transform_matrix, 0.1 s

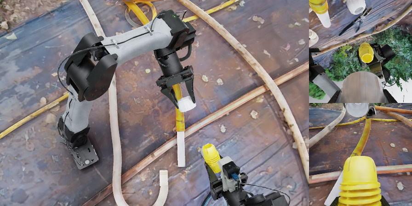R 339 -77 133, 2 94 -35, 100 -3 -1, 42. L 340 106 187, -3 -90 -43, 91 -20 37, 46. Camera 150 -75 1003, 13 25 -96, 89 -45 0
right matrix: 0.021 1.000 0.019 0.339 0.349 -0.025 0.937 -0.077 0.937 -0.013 -0.350 0.133; gripper: 0.042
left matrix: 0.418 0.908 -0.026 0.340 0.384 -0.202 -0.901 0.106 -0.823 0.367 -0.433 0.187; gripper: 0.046

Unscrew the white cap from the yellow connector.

right matrix: 0.025 0.999 0.020 0.339 0.351 -0.028 0.936 -0.077 0.936 -0.016 -0.352 0.132; gripper: 0.000
left matrix: 0.415 0.910 -0.026 0.343 0.406 -0.211 -0.889 0.117 -0.814 0.358 -0.457 0.181; gripper: 0.000
